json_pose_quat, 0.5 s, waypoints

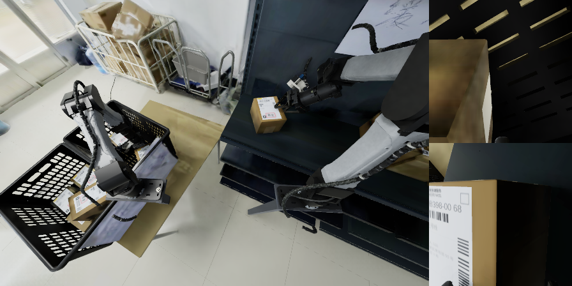R 355 -260 83, 19 60 -78, 14 -80 -58, 64. L 316 509 -253, 1 -7 -100, 83 55 -3, 0. Camera -84 -4 552, 48 5 -88, 5 -100 -3
{"right": {"position": [0.355, -0.260, 0.083], "rotation": [0.314, -0.942, -0.037, -0.115], "gripper": 0.064}, "left": {"position": [0.316, 0.509, -0.253], "rotation": [0.018, 0.473, 0.881, -0.028], "gripper": 0.000}}

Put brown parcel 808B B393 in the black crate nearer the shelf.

{"right": {"position": [0.352, -0.255, 0.087], "rotation": [0.333, -0.936, -0.050, -0.106], "gripper": 0.063}, "left": {"position": [0.315, 0.494, -0.054], "rotation": [0.012, 0.465, 0.884, -0.039]}}
